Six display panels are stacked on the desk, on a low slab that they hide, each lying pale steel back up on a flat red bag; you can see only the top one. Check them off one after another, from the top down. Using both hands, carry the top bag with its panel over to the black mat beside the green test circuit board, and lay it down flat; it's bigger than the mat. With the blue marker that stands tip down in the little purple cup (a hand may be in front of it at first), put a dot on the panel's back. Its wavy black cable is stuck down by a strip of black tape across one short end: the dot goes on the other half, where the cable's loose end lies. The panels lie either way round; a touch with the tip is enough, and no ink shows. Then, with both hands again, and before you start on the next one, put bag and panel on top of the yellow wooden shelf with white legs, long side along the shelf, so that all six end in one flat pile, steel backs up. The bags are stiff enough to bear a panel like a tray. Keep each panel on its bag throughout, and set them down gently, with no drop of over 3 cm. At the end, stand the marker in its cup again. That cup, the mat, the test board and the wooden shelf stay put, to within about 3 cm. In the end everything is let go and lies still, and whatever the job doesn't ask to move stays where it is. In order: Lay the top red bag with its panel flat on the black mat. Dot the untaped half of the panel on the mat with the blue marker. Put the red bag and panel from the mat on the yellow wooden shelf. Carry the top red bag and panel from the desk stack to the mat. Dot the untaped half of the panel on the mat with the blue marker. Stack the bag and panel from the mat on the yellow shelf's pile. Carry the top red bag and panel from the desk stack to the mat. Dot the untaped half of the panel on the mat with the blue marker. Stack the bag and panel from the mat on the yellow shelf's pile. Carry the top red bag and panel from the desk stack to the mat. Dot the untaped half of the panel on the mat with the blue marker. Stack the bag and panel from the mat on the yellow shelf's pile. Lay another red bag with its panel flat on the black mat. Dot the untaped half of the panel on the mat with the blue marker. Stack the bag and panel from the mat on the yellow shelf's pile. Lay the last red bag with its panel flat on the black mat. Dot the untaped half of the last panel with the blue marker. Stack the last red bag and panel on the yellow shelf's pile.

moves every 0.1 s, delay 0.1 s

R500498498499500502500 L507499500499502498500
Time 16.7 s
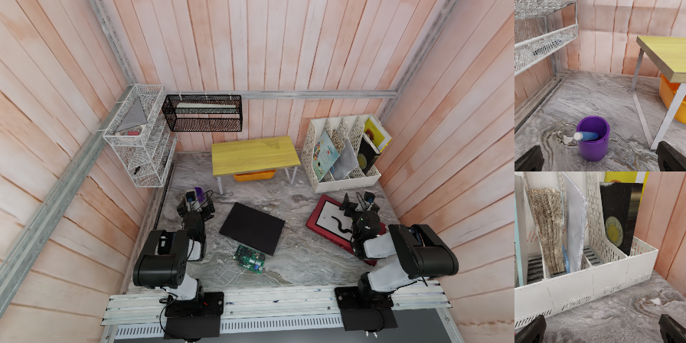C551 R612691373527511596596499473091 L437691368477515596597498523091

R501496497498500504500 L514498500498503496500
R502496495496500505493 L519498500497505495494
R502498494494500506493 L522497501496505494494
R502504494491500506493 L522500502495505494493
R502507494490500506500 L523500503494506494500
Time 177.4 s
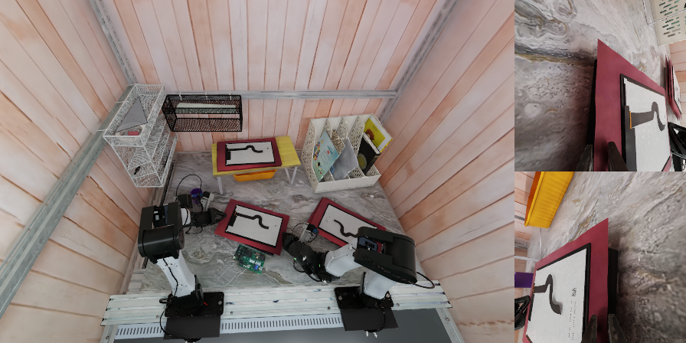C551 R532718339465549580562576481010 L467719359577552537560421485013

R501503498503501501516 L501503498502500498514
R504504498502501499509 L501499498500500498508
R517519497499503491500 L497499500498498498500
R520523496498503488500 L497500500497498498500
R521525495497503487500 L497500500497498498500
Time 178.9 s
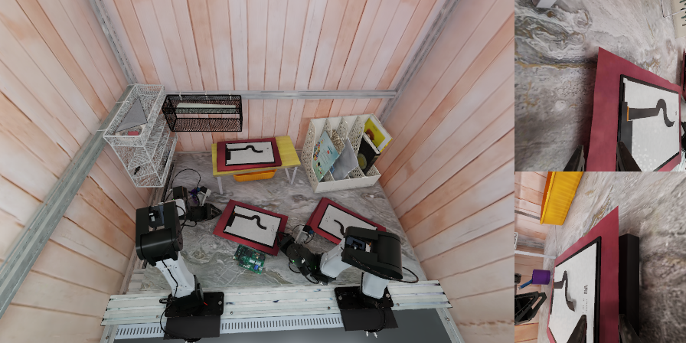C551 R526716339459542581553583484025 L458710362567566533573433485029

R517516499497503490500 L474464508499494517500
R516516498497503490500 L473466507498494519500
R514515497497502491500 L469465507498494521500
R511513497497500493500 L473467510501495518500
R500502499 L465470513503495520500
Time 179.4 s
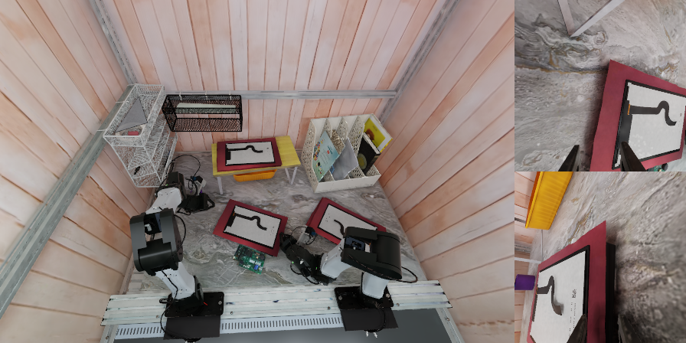C551 R531720339467547582560577480025 L450700365550581531586450491032

R497499499 L458477513501494522500
R497499499 L453479518501493524500
R497499499 L453482521501493523500
R497499499 L459489517500494520500
R497499499 L464495513500494516500
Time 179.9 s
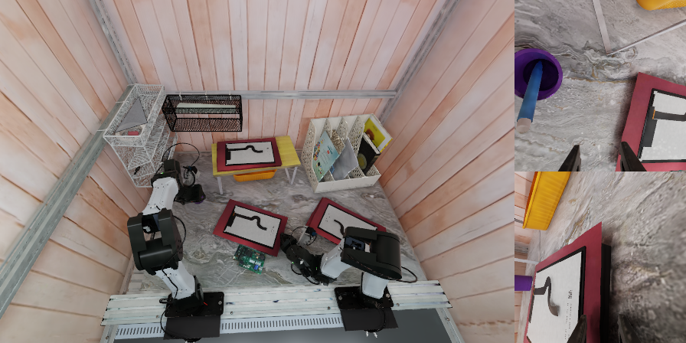C551 R531720339466547582560578480025 L440695369529591530596472493032

R497499499 L468495512501494513500
R497499499 L470494513502495511500
R497499499 L472492515503495509500
R497499500 L475490514504495508500
R498499500 L477490513505495506500
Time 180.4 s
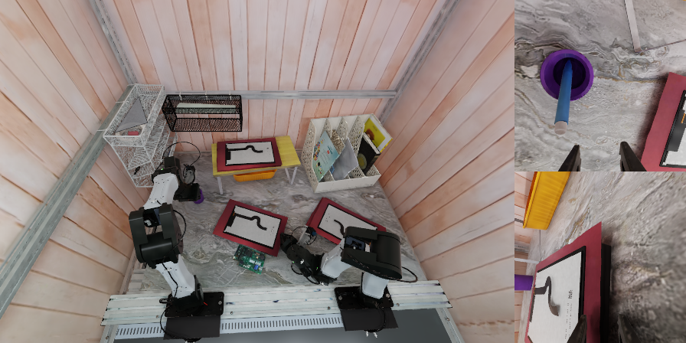C551 R531720339466547581560578480025 L435698370519595526598481495032

R498499500 L477491513505494505500
R498499500 L477492515506494505500
R498499500 L477492517506494505500
L479490516506495504500
L480488515507495504500
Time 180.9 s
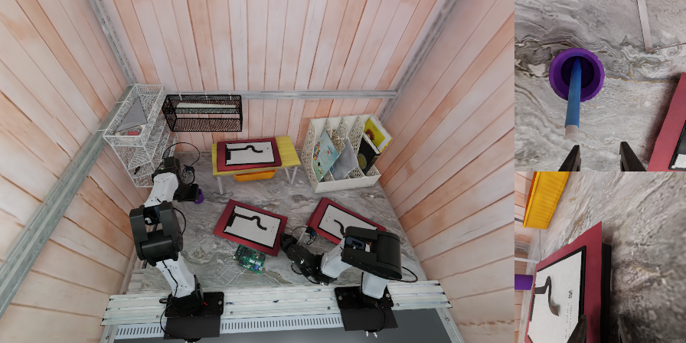C551 R531720339466547581560578480025 L433700370517595524599483495032

L481486514507495504500
L482486514507495504500
L482486514507495503500
L483486514507495503500
L485488512506495503500
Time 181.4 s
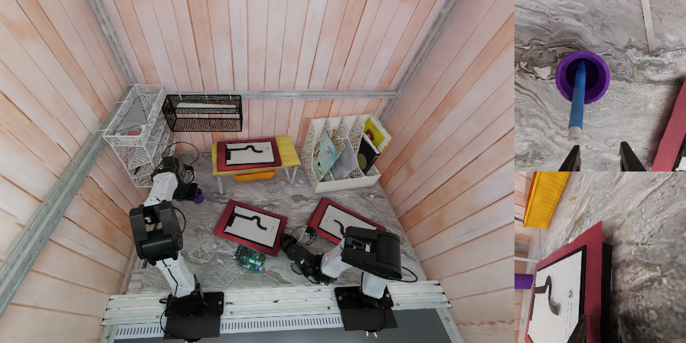C551 R531720339465547581560578481025 L430699372515595527599485497032

L491492507504496502500
L496495503502498501500
L499496501
L500496500
L500497500
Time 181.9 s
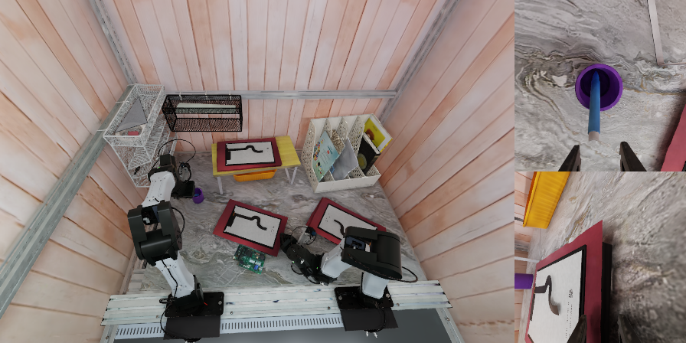C551 R531720339465547581560578481025 L428697374513595530599487498032

L500497500
L500497500
L500497500
L500497500
L500497500
L501498500
L501498499
